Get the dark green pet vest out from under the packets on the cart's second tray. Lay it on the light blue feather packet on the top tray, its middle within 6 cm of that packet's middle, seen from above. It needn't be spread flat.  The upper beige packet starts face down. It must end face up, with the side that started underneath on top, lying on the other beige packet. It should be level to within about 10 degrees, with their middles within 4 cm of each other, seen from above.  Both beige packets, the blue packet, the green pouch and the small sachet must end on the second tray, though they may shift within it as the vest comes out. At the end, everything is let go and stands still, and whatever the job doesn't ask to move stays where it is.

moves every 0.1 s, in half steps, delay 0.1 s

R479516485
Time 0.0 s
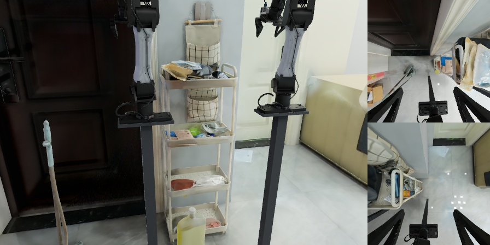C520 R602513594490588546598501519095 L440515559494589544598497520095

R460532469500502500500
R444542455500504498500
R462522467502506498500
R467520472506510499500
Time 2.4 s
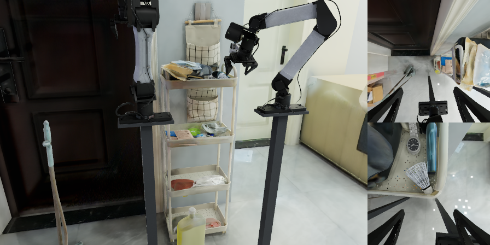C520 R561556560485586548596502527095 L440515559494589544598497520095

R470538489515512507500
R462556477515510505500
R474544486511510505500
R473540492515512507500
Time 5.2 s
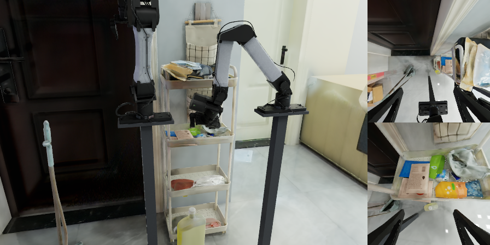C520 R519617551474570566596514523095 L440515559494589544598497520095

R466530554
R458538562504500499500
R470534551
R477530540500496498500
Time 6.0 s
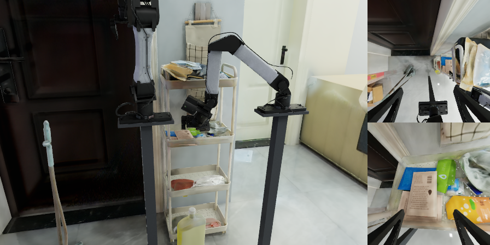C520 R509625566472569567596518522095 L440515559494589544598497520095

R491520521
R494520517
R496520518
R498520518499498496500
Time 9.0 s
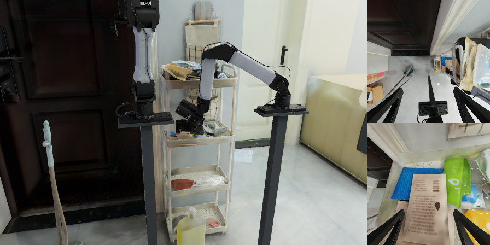C520 R503634571474571565596515522095 L440515559494589544598497520095

R493510503502504500500
R485506501502504498500
R485504501503504497500
R493508496503502488500
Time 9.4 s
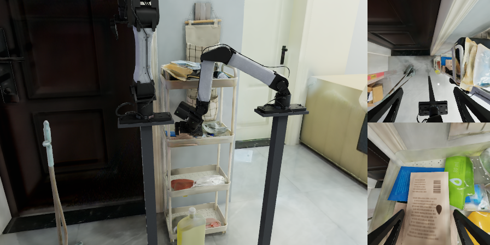C520 R501636572475571566597514522095 L440515559494589544598497520095

R503510497504504482500
R507512495505504479500
R510514492505502477500
R511510488504502482500
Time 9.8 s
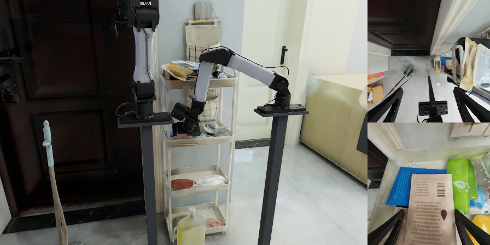C520 R499637574480571568598508521095 L440515559494589544598497520095

R513510487501500486500
R515512487500500490495
R515512487500500492495
R515512487499500494492
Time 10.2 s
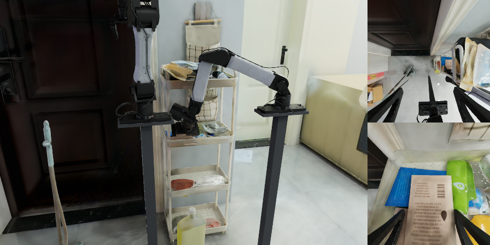C520 R499637574483571569598504520092 L440515559494589544598497520095

R513510487499500494492
R513510488497500493492
R512510490497500495492
R510510492497498495495
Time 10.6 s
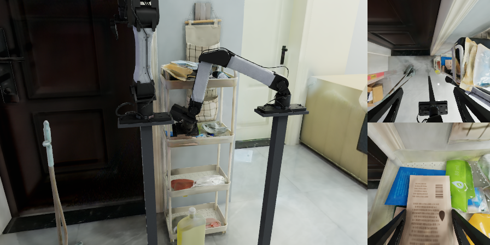C520 R499637573484570569598503519085 L440515559494589544598497520095

R510510494497498495495
R510508494497498495506
R507508495
R505498495
R503486495
R504470493
R504454491
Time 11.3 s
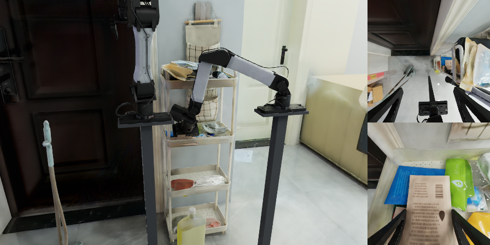C520 R500637573485571569598502519085 L440515559494589544598497520095

R505438489
R496424491
R478428497502500511500
R469436501501500515500
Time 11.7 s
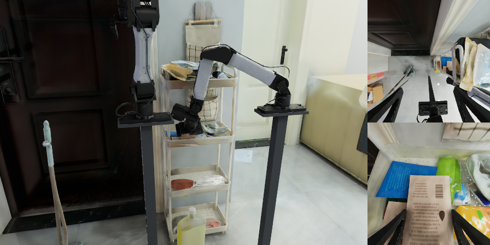C520 R505634571490572568598495520085 L440515559494589544598497520095

R465448501500500516500
R463452502500500516500
R463452502500500516500
R463452502500500516500
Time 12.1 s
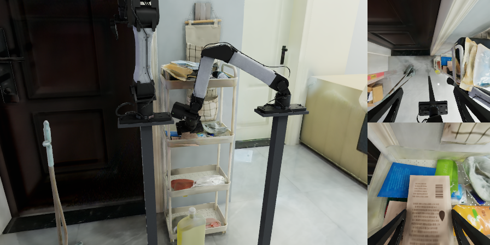C520 R506633571490573568598494520085 L440515559494589544598497520095

R463456502500500516500
R467464503502500517500
R478478507503502513500
R488490508502502509500
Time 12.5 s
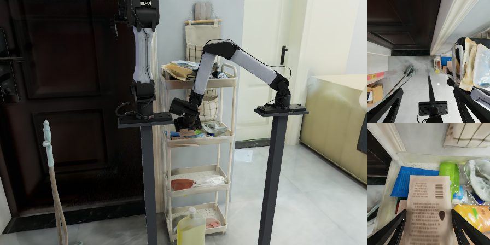C520 R502628570487573567598498521085 L440515559494589544598497520095

R494498507
R497498505
R499498506
R501500506
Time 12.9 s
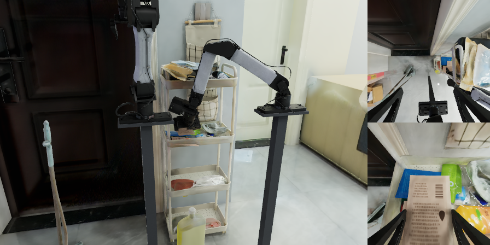C520 R501627570485572568598501521085 L440515559494589544598497520095

R501500504
hold
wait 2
R521490480502500498500 L524504495500502492495
R538478459504500499500 L546508487501506484495
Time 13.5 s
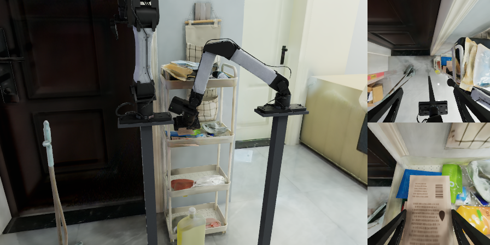C520 R501627570485572568598501521085 L440515559494589544598497520094

R551466446506500499500 L563510483501506476494
R541458433509498504500 L576506478504508472492
R535460432511498506500 L581502477505508468492
R539466435511498506500 L583504475503508468493
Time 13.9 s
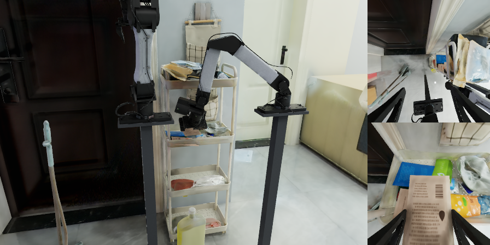C520 R510623559484571568597500524085 L448517557504589545598487516082

R541464435511500506500 L583504475501508466492
R542458438508500508500 L583506475501508466492
R539454441508500508500 L579504474501508466494
R540442447508500508500 L579502474501508466492
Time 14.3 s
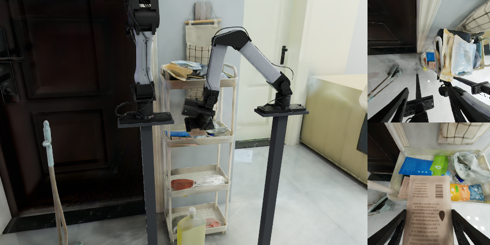C520 R515619549479570569596502527085 L458519555517588544596475512073

R540434456507500506500 L579500476501508466492
R541430460508500502500 L576500478501508466494
R540424468508500502500 L576498480503506466492
R541422472508500500500 L574496481503506466492
